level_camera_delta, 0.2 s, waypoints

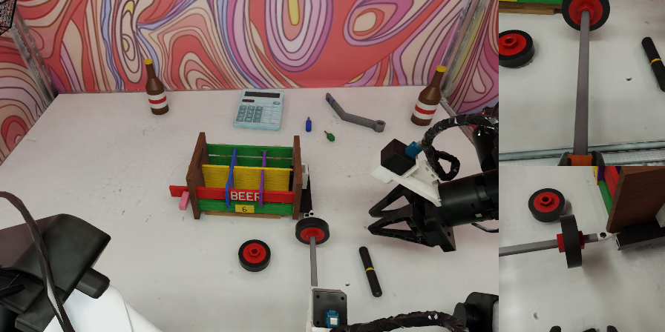R 181 392 301, -73 64 24, 31 0 95, 26. L 71 430 149, 11 52 85, 99 -3 -11, 14. Camera 495, -2 68 74, 100 3 0

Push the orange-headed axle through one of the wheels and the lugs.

R500500500 L499509499505499504486
